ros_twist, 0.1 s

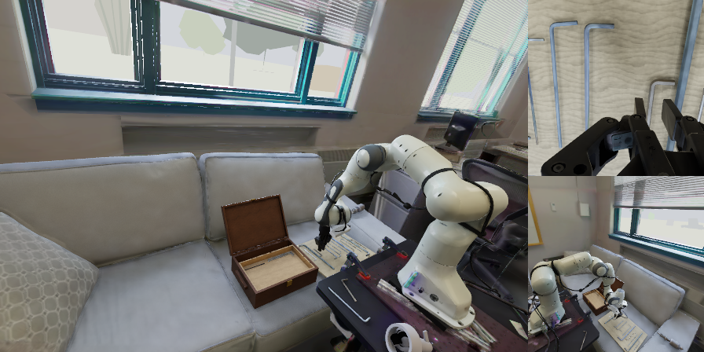R 505 -130 55, -11 1 -99, -8 100 2, 20. Camera -196 864 991, 73 -53 -43, -52 -84 16

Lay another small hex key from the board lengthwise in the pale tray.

twist: {linear: {x: 0.002, y: 0.000, z: 0.004}, angular: {x: 0.00, y: 0.00, z: 0.00}}
gripper: {position: 0.019}
